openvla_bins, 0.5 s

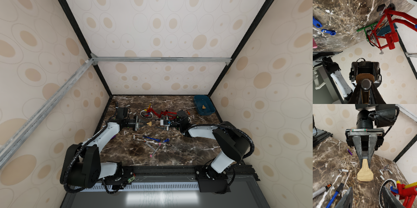R -1 139 680, -99 2 14, 1 -97 23, 46. L -73 143 686, 89 13 44, 1 -97 25, 14. Camera 793, 1 -65 -76

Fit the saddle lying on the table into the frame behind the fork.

120 129 129 128 129 128 128 129 129 127 127 129 128 0
